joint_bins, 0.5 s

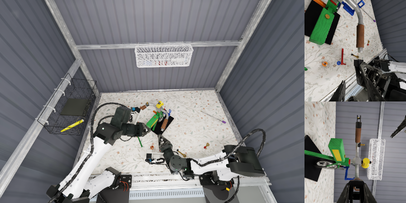R joints 84 89 32 55 63 -92, 185 27 206, 94 35 0, -2 5 100, 21. L joints -28 61 69 -57 30 -27, 197 102 275, 26 -71 -66, -31 -70 64, 34. Camera -118 74 898, 64 -1 -77, -3 -100 -1

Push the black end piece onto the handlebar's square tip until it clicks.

128 129 128 130 128 127 0 128 128 128 128 128 128 94
